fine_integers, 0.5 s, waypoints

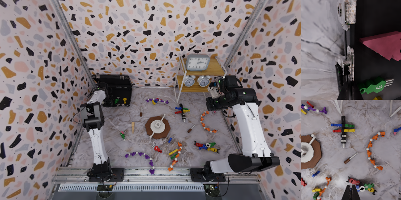R 294 -285 315, 44 5 -90, 8 -100 -2, 0. L 518 379 31, 31 -1 -95, 95 -3 31, 7. Camera -129 62 879, 64 -2 -77, 0 -100 2
29351,-28471,31487,-30231,-1128,-6993,0,51844,37928,3112,20781,20224,3220,734

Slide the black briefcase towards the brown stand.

29330,-28469,31487,-30234,-1138,-6970,0,47417,37750,3051,20931,20499,2731,0
